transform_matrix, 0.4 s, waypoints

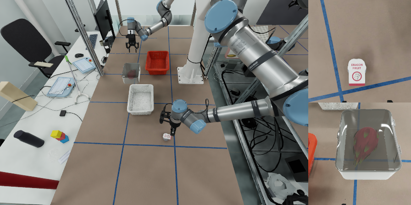R 630 -170 179, 1 49 -87, 100 -2 0, 70. L 233 733 151, 2 0 -100, -22 -98 0, 60. Camera 337 1120 1022, 3 -58 -81, -100 -3 -2
right matrix: 0.015 1.000 0.008 0.630 0.873 -0.017 0.487 -0.170 0.487 0.000 -0.873 0.179; gripper: 0.070
left matrix: 0.976 -0.216 0.019 0.233 -0.216 -0.976 -0.002 0.733 0.019 -0.002 -1.000 0.151; gripper: 0.060

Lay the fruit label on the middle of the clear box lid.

right matrix: 0.015 1.000 0.009 0.634 0.869 -0.017 0.495 -0.170 0.495 0.000 -0.869 0.178
left matrix: 0.976 -0.218 0.003 0.227 -0.218 -0.976 -0.004 0.749 0.004 0.003 -1.000 0.151
